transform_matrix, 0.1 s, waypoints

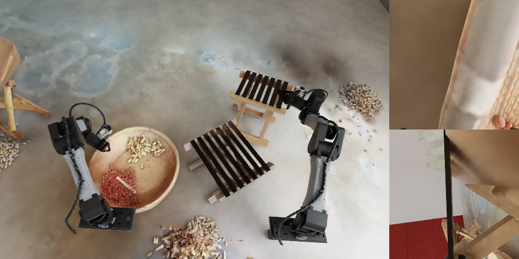R 664 -393 349, 67 74 -9, -13 0 -99, 6. L 404 584 89, 5 -16 -99, -44 -89 12, 75. Camera -98 31 1202, 51 2 -86, 5 -100 1
right matrix: 0.732 -0.129 0.669 0.664 -0.675 0.000 0.738 -0.393 -0.095 -0.992 -0.087 0.349; gripper: 0.006
left matrix: 0.899 -0.435 0.052 0.404 -0.423 -0.893 -0.157 0.584 0.115 0.119 -0.986 0.089; gripper: 0.075

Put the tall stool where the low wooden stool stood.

right matrix: 0.756 -0.065 0.651 0.662 -0.653 0.001 0.758 -0.394 -0.050 -0.998 -0.042 0.396; gripper: 0.000
left matrix: 0.898 -0.437 0.054 0.404 -0.423 -0.891 -0.166 0.584 0.121 0.126 -0.985 0.089
